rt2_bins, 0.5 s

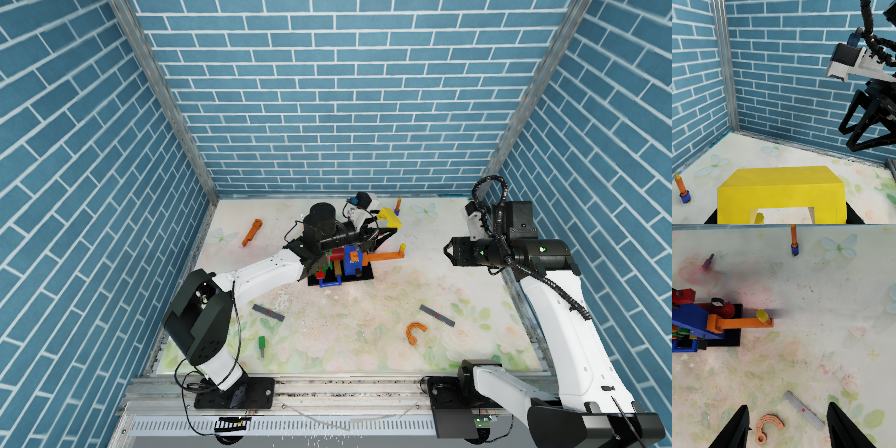R 273 -268 282, 59 19 -78, 13 -98 -14, 50. L 329 -92 326, 33 -94 -2, -94 -33 7, 60. Camera -123 35 861, 64 0 -77, 0 -100 -1

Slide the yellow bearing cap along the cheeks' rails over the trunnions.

0 126 179 153 163 115 122 118 111 115 96 128 95 96 204
